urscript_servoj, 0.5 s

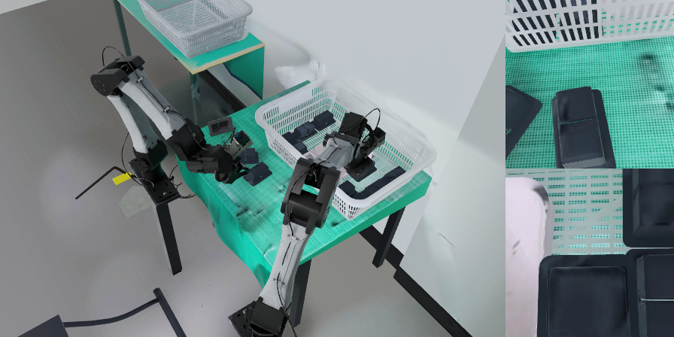R joints 30 129 105 -32 13 24, 510 -56 101, 59 9 -80, 7 -100 -7, 34. L joints -65 72 31 -21 -48 -50, 220 137 105, 81 3 -59, -1 -100 -7, 49. Camera -263 -656 1124, 37 56 -74, 84 -55 0
servoj([0.5287, 2.2450, 1.8370, -0.5573, 0.2213, 0.4144]) # right
rq_move(162) # right
servoj([-1.1307, 1.2569, 0.5441, -0.3719, -0.8433, -0.8643]) # left
rq_move(119) # left

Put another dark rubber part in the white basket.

servoj([0.5287, 2.2451, 1.8370, -0.5550, 0.2214, 0.4098]) # right
rq_move(173) # right
servoj([-1.0723, 1.3678, 0.5975, -0.4418, -0.7664, -1.0485]) # left
